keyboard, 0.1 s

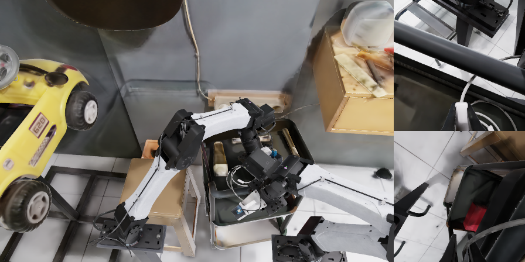R 137 811 345, -18 98 12, -50 -20 84, 15. L 171 819 444, 34 75 -57, -84 -2 -53, 12. Camera 887, -5 79 61, 100 6 0

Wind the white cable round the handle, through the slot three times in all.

R> d4 r11 s4 e1 z3 L> a1 r2 w1 q1 x12
